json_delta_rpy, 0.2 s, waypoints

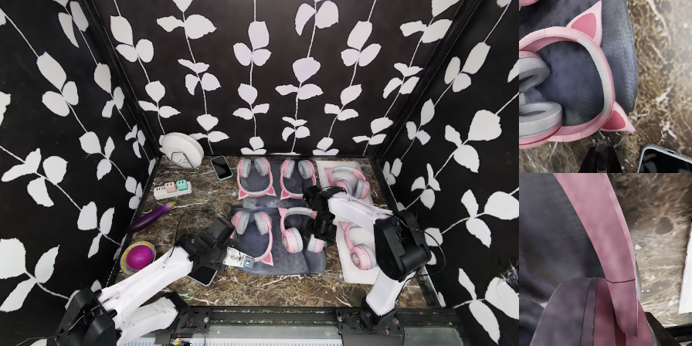R 245 -173 61, -19 0 -98, -33 -94 6, 57. L 186 149 98, 29 -29 -91, -89 28 -37, 10. Camera -109 58 897, 64 -1 -77, 0 -100 2

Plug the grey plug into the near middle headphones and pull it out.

{"right": {"position": {"x": -0.6, "y": -0.6, "z": 0.6}, "rotation": {"roll": 0.3, "pitch": 0.3, "yaw": -0.1}, "grip": 0.18}, "left": {"position": {"x": -20.4, "y": 53.1, "z": -9.0}, "rotation": {"roll": 7.9, "pitch": 10.5, "yaw": 6.1}, "grip": 0.00}}
